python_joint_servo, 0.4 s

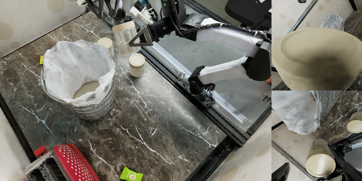R joints 44 87 116 -80 -12 109, 219 -44 378, 30 58 -76, -78 -31 -55, 94. L joints -77 57 46 -8 -59 29, 203 62 310, 94 -29 -18, -33 -64 -70, 78. Camera 479 406 792, -30 -34 -89, -75 66 0
right.servo_j([0.770, 1.515, 2.031, -1.399, -0.204, 1.900])
right.gripper.move(0.094)
left.servo_j([-1.347, 0.995, 0.806, -0.139, -1.027, 0.510])
left.gripper.move(0.078)

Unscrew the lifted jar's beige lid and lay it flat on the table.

right.servo_j([0.804, 1.568, 2.128, -1.448, -0.228, 1.985])
left.servo_j([-1.396, 1.046, 0.804, 0.002, -1.210, 0.495])
left.gripper.move(0.064)
